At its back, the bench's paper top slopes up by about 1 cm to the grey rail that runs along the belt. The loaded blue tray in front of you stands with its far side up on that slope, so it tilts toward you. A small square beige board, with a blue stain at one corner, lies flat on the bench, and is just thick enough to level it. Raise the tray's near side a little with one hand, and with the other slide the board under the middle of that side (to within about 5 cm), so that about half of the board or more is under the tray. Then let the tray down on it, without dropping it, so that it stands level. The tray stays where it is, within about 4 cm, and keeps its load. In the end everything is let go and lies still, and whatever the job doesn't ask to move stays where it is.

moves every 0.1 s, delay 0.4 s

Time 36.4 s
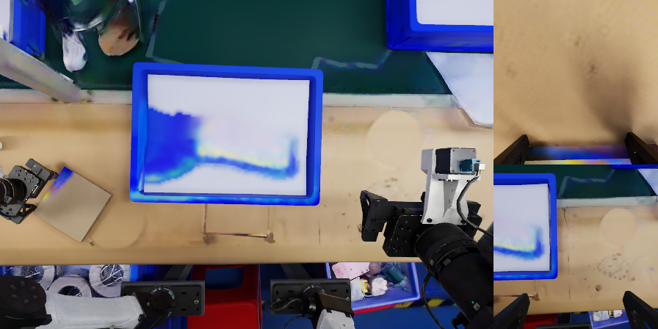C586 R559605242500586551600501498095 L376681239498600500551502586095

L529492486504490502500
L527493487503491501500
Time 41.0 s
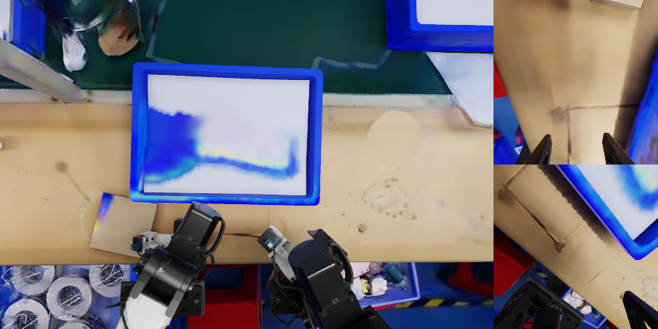C586 R526641210486597520567494574095 L474665214499600504502496600049

R479519489497491497500 L484485512495504501500
R472524484496487496500 L481483525496503500500
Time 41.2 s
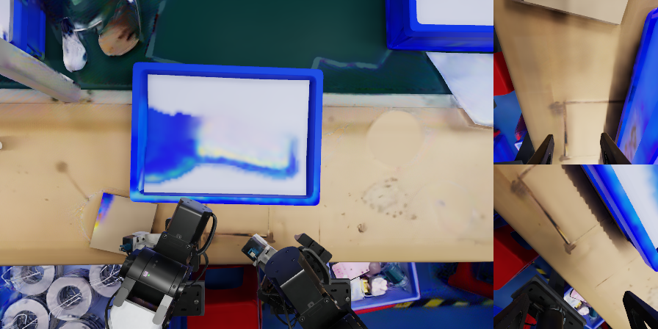C586 R521645206486597517560494580095 L471658215499600503500497600047

R470525485495486496500 L485490531498504500500
R472521488496487497500 L488498529498505500500
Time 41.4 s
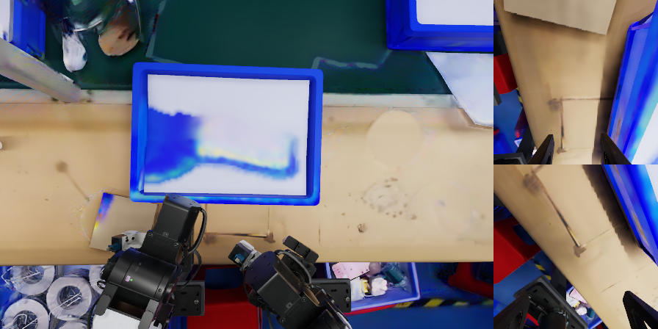C586 R518648204487598514555495584095 L469653217498600503500497600046

R475518491497489498500 L492503525498505500500
R480514492497491498500 L494503522499504499500
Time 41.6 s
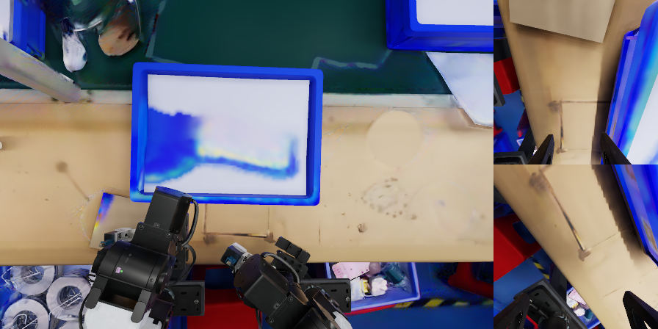C586 R514652202488599512549495587095 L466651220498600501499499600046

R483511492496491498500 L497501519501504499500
R486509493496490498500 L498500515502504499500
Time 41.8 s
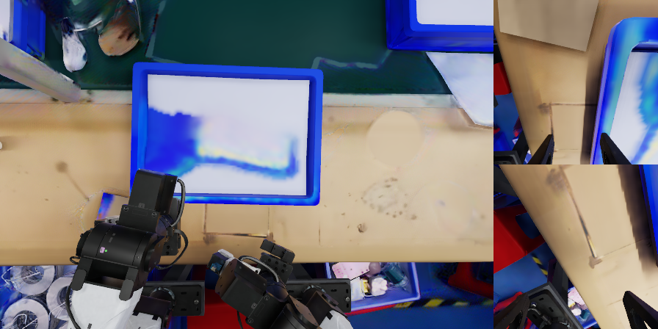C586 R509656200490599508541496591095 L463649226497600500498500600046

R487507493496490498500 L500500512502503499500
R488504494496490499500 L500500510502503499500
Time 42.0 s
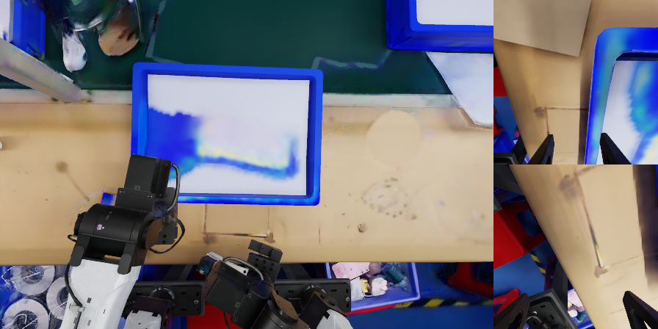C586 R504659198491599507534497594095 L461651230497600497499503600046

R489502495496491499500 L500500509502502499500
R490500496497492499500 L500500508502502499500
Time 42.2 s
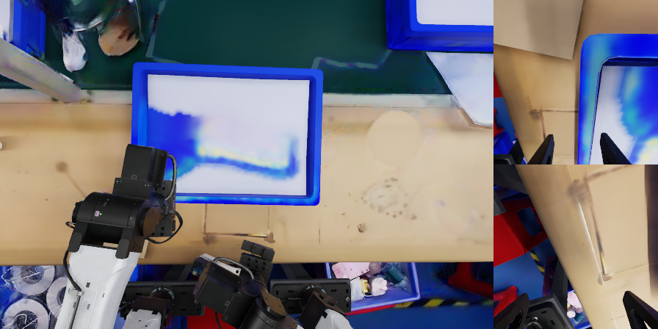C586 R502662197492600505530498595095 L460651233497600497500503600046

R490499496496488498500 L500499506502502499500
R491499495494483497500 L501499505502502499500
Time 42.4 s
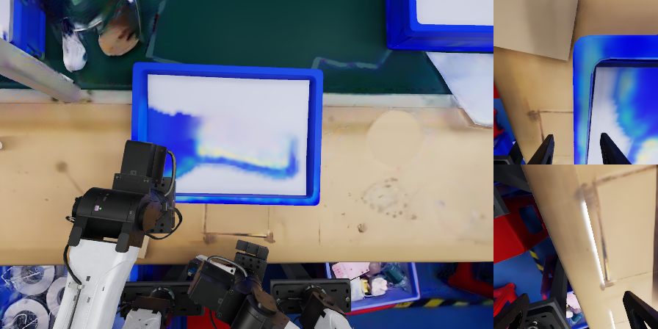C586 R501663197493600503527499596095 L460651234497600496500504600046

R492499495494482497500 L501498504
R496499494495486498500 L501498503
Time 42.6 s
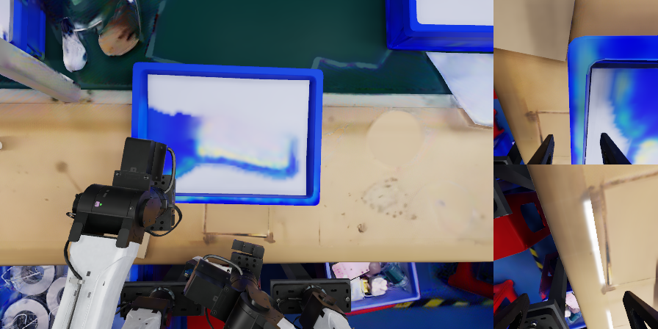C586 R499664197494600502523500597095 L460652235497600496500504600046

R500498493496491498500 L501498503
R501496493497495499500 L501498503
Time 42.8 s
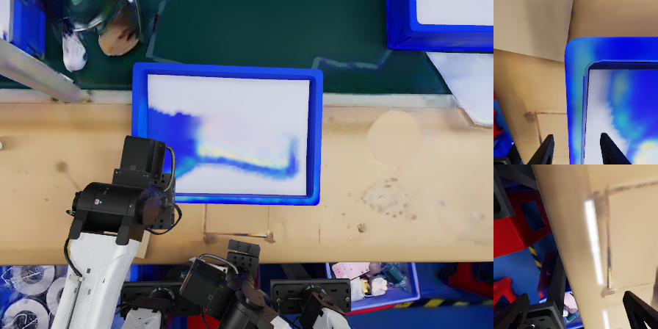C586 R498665197495600501519500598095 L460652235497600497500504600046

R501496494497496498500 L501498503
R501496494497497498500 L501498502
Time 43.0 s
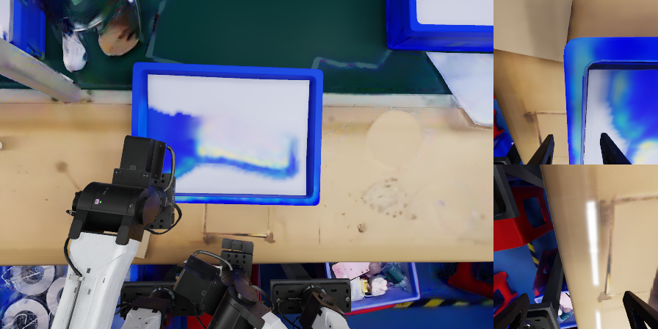C586 R496665197496600498510502599095 L460652235497600497500503600046

R502496494497498498500
R502498495497498498500
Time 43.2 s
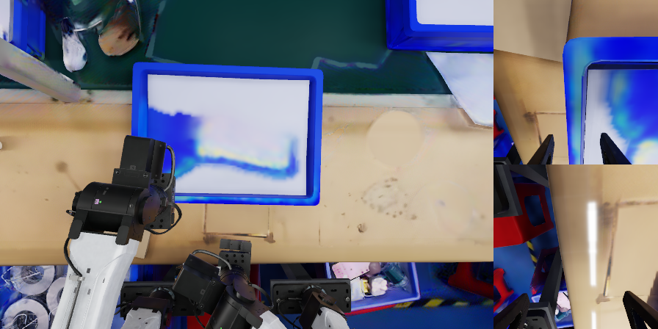C586 R496665197496600498508503600095 L460652235497600497501503600046

R503499496
R502500497
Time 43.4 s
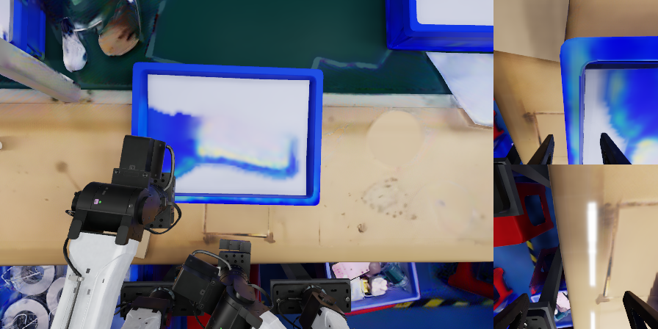C586 R496665196496600497507503600095 L460652236497600498502502600046

hold
hold
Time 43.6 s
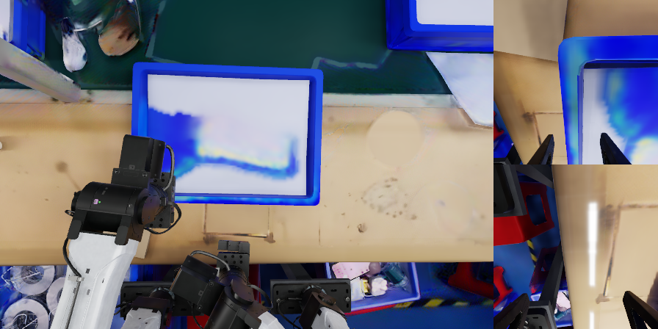C586 R496664196496600497506504600095 L460652236497600498502502600046

hold
hold
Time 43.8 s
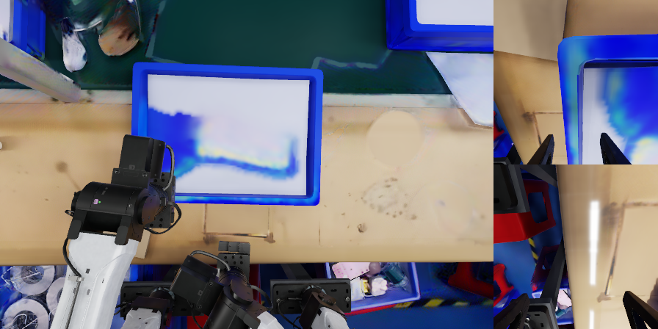C586 R496664195498600495505505600095 L460652236497600498502502600046

hold
R505499501 L492499497500500500530
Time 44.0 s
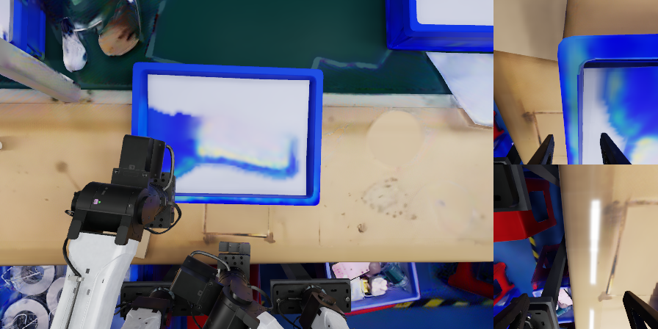C586 R497664195498600495505506600095 L460652236497600498502502600046

R510499501 L485498495500501500530
R520498501 L472498490500502500516
R529498500 L464499485500504500500
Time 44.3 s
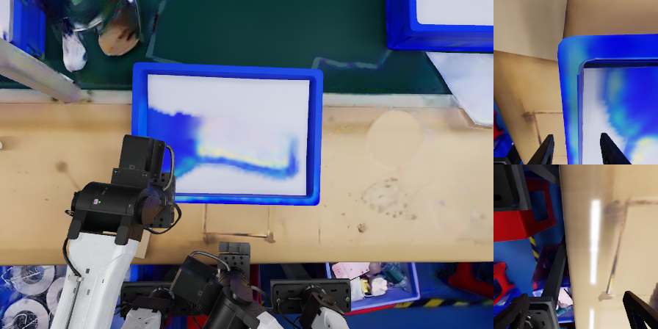C586 R497664195498600495505506600095 L460652236497600498502502600046

R534498499 L462501482498506500500
R536499498 L462503481498508500500
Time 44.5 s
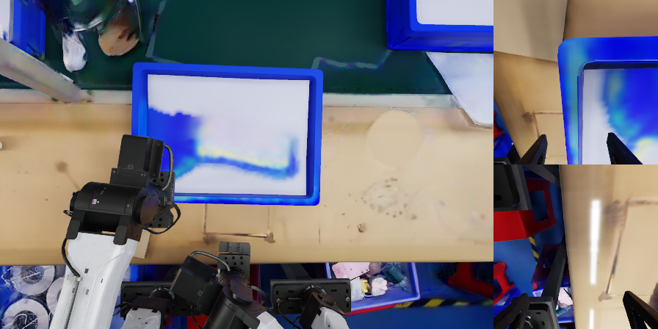C586 R497664195498600494504506600095 L458651236498600498501502600075

R536500498 L463505481497509500500
R538501498 L463507480497509500500
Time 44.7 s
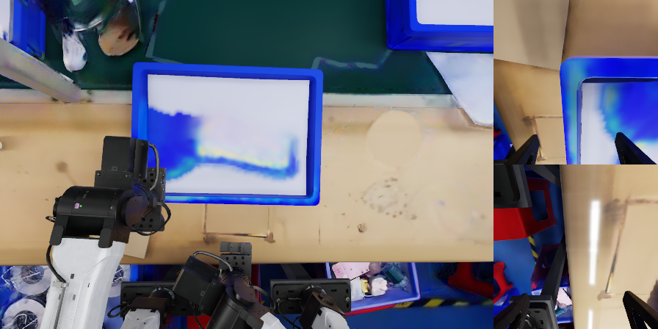C586 R500664195497600495504505600095 L452650235498600500500500600076

R536500497 L463508482497509500500
R533501497 L462509483497510500500
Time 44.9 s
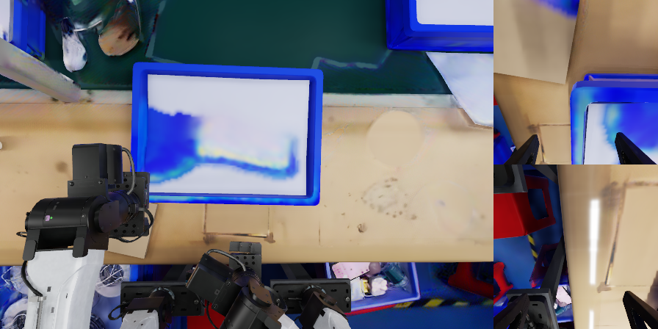C586 R504663196496600495505505600095 L445650234498600501501499600076

R531501496 L463510485498510500500
R525503496 L463514487498510500500
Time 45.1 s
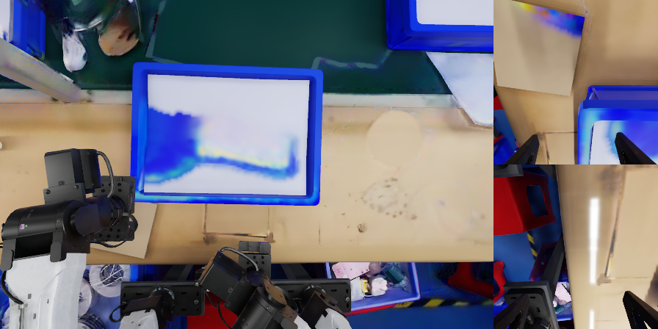C586 R508662196496600495505505600095 L440650232498600501501499600076

R520503496 L463519488498510499500
R516503496 L464522489498510499500
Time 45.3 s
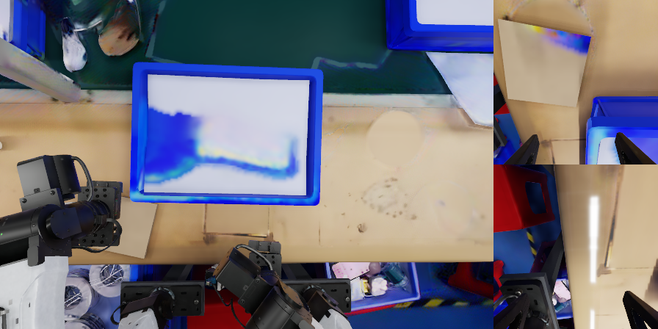C586 R514662196496600496506505600095 L431651228498600500503500600076

R513504497 L466528490498510499500
R510504497 L468532492498510499500
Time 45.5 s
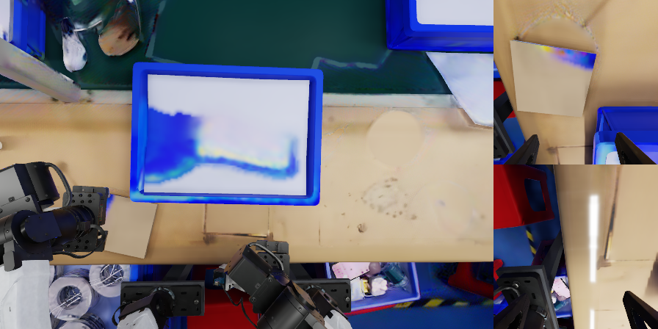C586 R517661196496600496505505600095 L425651226497600501505499600076

R508504497 L469533494499510499500
R507504497 L475539496499509500500
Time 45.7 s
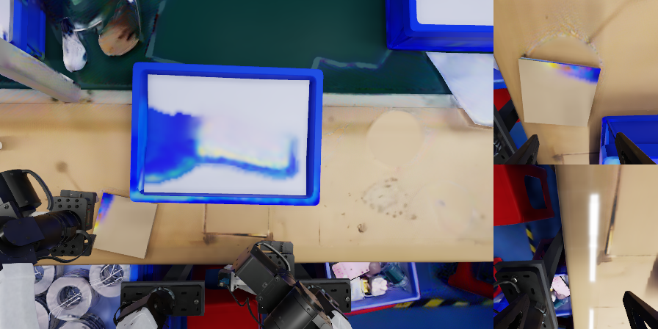C586 R518661196496600495504505600095 L420653225497600501507500600076

R507504497 L481540497500508500500
R507504497 L487539498500507500500
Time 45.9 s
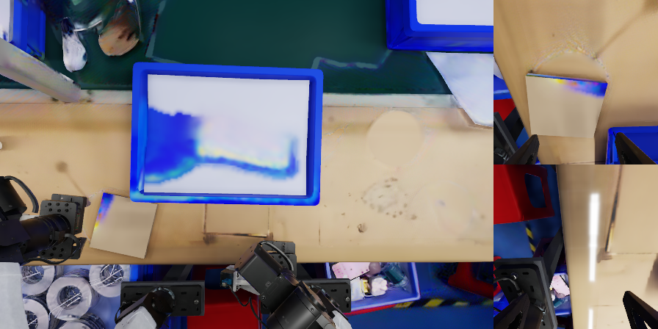C586 R519661196496600495504505600095 L414656223498600500509500600076

R506503498 L490531500500506500500
R504501500 L493526501501505501500
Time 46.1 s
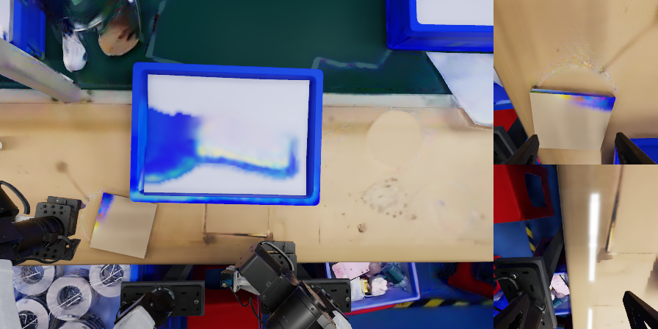C586 R519661196496600495503505600095 L407662221498600499512501599076

R502501501 L497524501500504501500
L500523500500503500500
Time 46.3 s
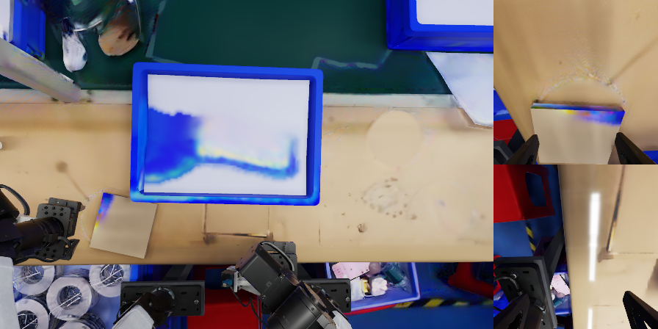C586 R520662196497600495503506600095 L406666220499600499515501599076

L501522499
L501520498
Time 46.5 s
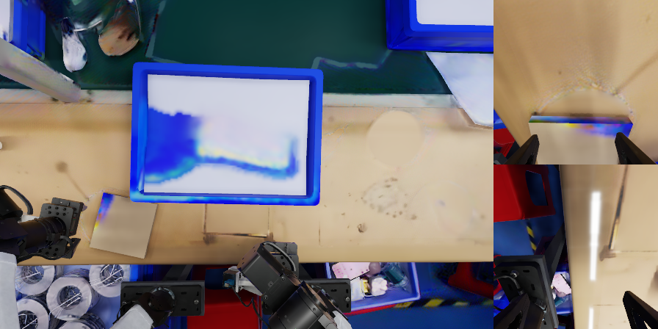C586 R521662195497600494504506600095 L404671220498600500518501598076

L502517498
L503517498
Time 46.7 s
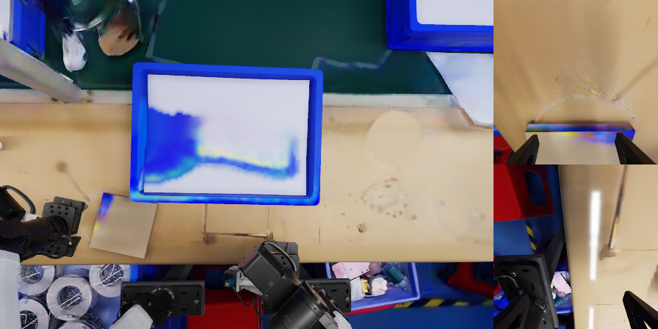C586 R521662195497600494504506600095 L404672220498600500519500598076

L503517497498502499500
L504517497
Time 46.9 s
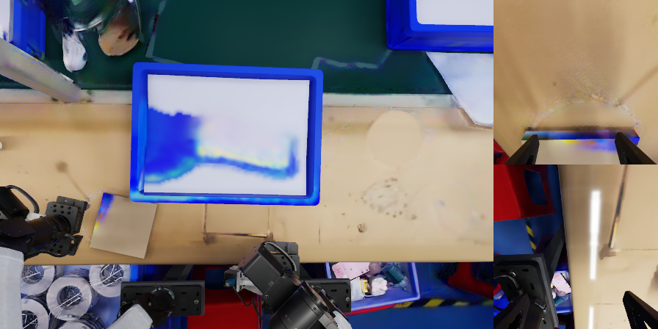C586 R521662195498600495504506600095 L403675220497600500520500598076

L504514497
L504512496
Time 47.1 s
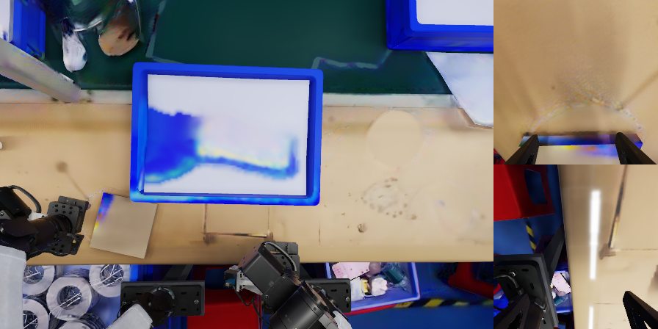C586 R521662195498600495504505600095 L403676221497600501520500598076

L504510496
L504509496
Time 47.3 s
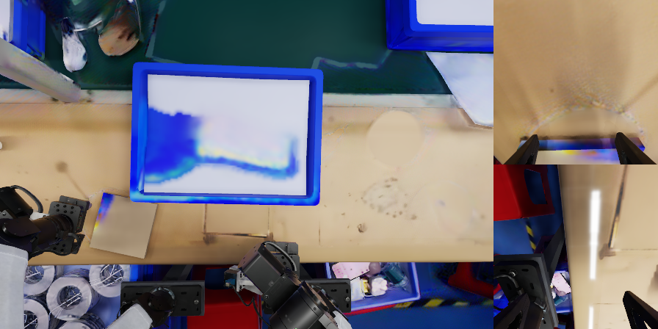C586 R521662195498600495504505600095 L403678221497600501520500598076

L504509496
L504509496
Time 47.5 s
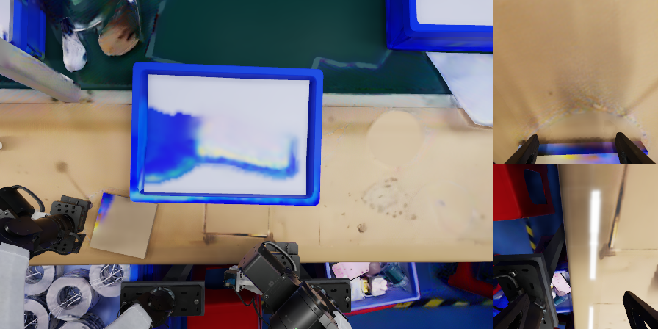C586 R521662195498600495504505600095 L403678221497600501521500598076

L504508496
L502505497
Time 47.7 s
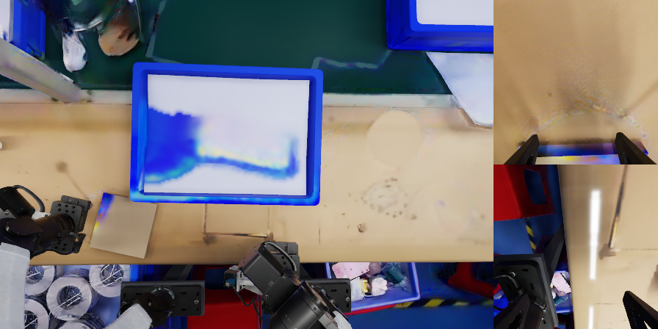C586 R521662195498600495504505600095 L403678221497600501521500598076

L500502499
L500500500
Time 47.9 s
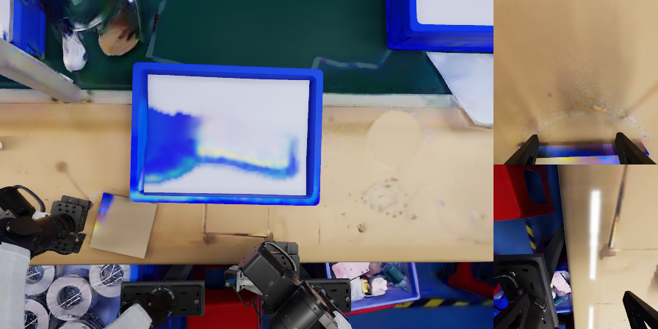C586 R521662195498600495504505600095 L403679220497600501521500598076

hold
L503500501
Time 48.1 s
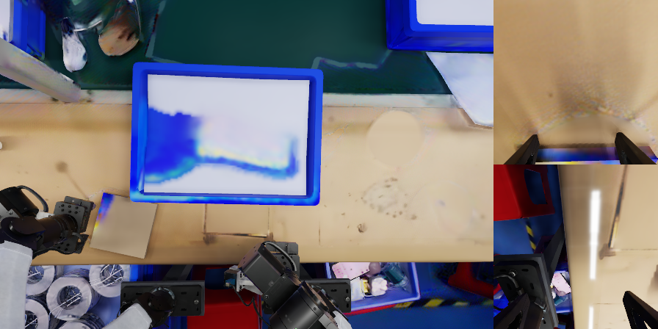C586 R521662195498600495504505600095 L404680220498600500521501598076

L507499502501501501500
L514499499501498501500
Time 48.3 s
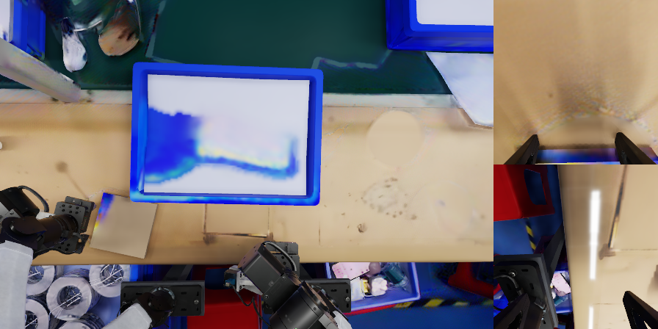C586 R521662195498600495504505600095 L404681220498600500521501598076

L519499496502495501500
L530498491501490500500
L537499486501487498500
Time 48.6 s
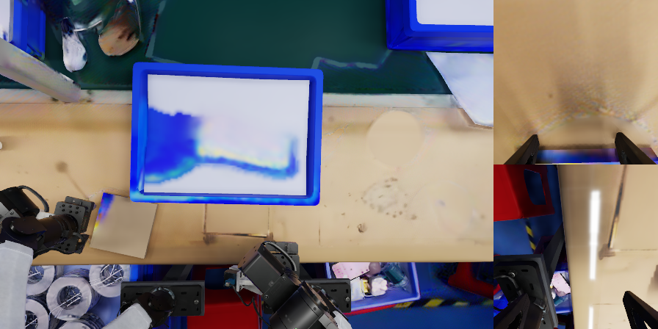C586 R521662195498600495504505600095 L404681220498600499521501598076

L545499482500485496500
L549499479498483495500
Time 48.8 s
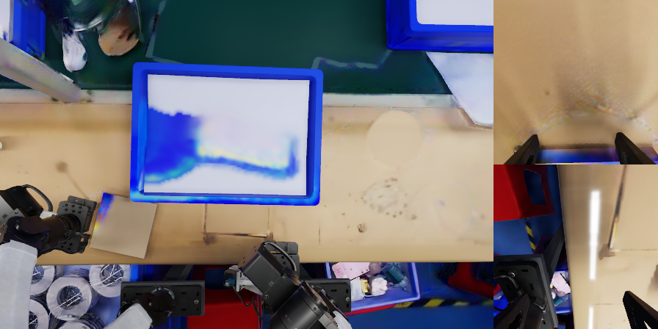C586 R521662195498600495504505600095 L406681220495600500522501598076

L542499482498485494500
L543499482497486494500
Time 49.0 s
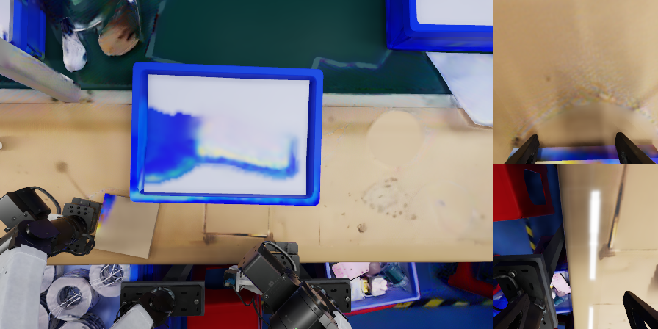C586 R521662195498600495504505600095 L409681219493600500519501598076

L545499482497487495500
L539499485497490495500
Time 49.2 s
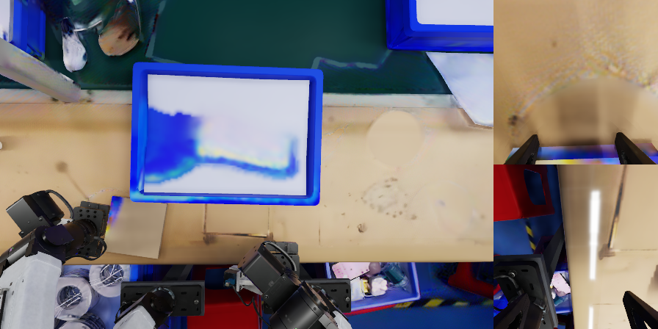C586 R521662195498600495504505600095 L414681217493600500514501599076

L541499485497492495500
L542498488498493496500
